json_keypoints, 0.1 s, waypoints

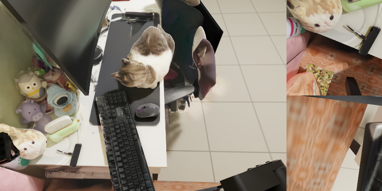R 6 41 32, 22 3 -97, 97 13 23, 2. L 200 351 228, 19 4 -98, 18 -98 0, 36. Camera 13 -4 695, 54 -5 -84, -17 -98 -5
{"right": {"points": [-20.4, 37.2, 148.9, -4.0, 39.4, 29.6, 16.9, 42.1, 34.5]}, "left": {"points": [177.2, 346.8, 345.6, 204.9, 323.4, 227.8, 194.7, 378.6, 227.8]}}

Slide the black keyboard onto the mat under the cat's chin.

{"right": {"points": [-9.9, 39.8, 137.4, 7.4, 40.9, 18.1, 29.3, 43.2, 23.4]}, "left": {"points": [177.2, 348.1, 345.3, 205.1, 323.6, 227.8, 195.5, 379.3, 227.5]}}
